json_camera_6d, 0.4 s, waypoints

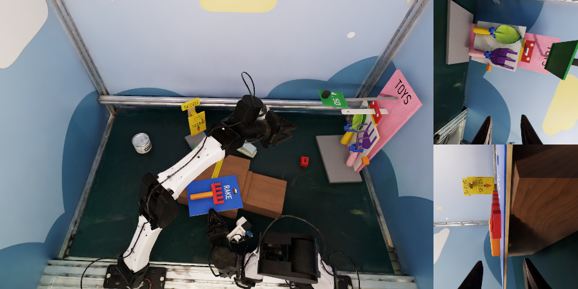R -15 245 890, -26 -75 61, 4 62 78, 42. L 231 -45 805, 94 0 35, 25 -71 -66, 33. Camera 963, -1 -56 -83
{"right": {"position": [-0.015, 0.245, 0.890], "rotation": [0.964, -0.231, 0.135, 0.039, 0.620, 0.784], "gripper": 0.042}, "left": {"position": [0.231, -0.045, 0.805], "rotation": [-0.251, -0.703, 0.666, 0.246, -0.711, -0.658], "gripper": 0.033}}

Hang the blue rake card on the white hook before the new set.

{"right": {"position": [-0.025, 0.235, 0.894], "rotation": [0.954, -0.256, 0.158, 0.034, 0.613, 0.790], "gripper": 0.043}, "left": {"position": [0.232, -0.045, 0.805], "rotation": [-0.250, -0.703, 0.666, 0.245, -0.711, -0.659], "gripper": 0.034}}
